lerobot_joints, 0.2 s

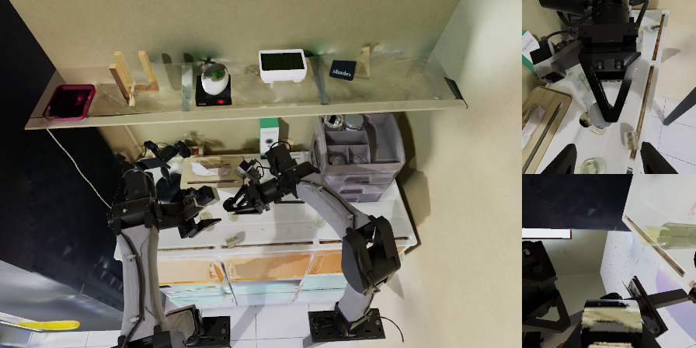R joints 26 101 82 -46 -68 21, 275 89 182, -25 91 -33, 19 -29 -94, 37. L joints 13 69 73 -74 54 79, 251 139 228, 37 -74 -56, -93 -33 -18, 58. Camera -86 33 903, 55 -3 -84, -5 -100 0
{"right_j1.pos": 25.7, "right_j2.pos": 100.6, "right_j3.pos": 82.5, "right_j4.pos": -46.0, "right_j5.pos": -67.6, "right_j6.pos": 20.6, "right_grip.pos": 40, "left_j1.pos": 12.6, "left_j2.pos": 69.1, "left_j3.pos": 73.5, "left_j4.pos": -74.1, "left_j5.pos": 54.3, "left_j6.pos": 78.5, "left_grip.pos": 63}

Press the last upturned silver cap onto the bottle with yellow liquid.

{"right_j1.pos": 26.2, "right_j2.pos": 100.3, "right_j3.pos": 81.7, "right_j4.pos": -42.5, "right_j5.pos": -71.1, "right_j6.pos": 19.1, "right_grip.pos": 0, "left_j1.pos": 9.3, "left_j2.pos": 69.3, "left_j3.pos": 69.8, "left_j4.pos": -62.8, "left_j5.pos": 53.3, "left_j6.pos": 68.7, "left_grip.pos": 63}
